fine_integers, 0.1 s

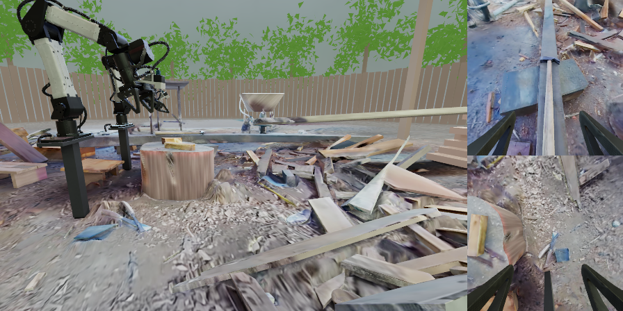R 301 -329 394, 34 -9 -94, -24 -97 1, 93. L 229 534 372, 78 25 -57, 27 -96 -5, 86. Camera 523 -1158 404, 12 97 -22, 99 -12 0
30111,-32924,39420,30246,-3641,5417,9258,22926,53410,37219,-26243,-3224,-13525,8562

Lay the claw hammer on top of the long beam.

30119,-32926,39420,30245,-3641,5418,9358,20661,50440,38801,-28386,-3726,-10683,9400
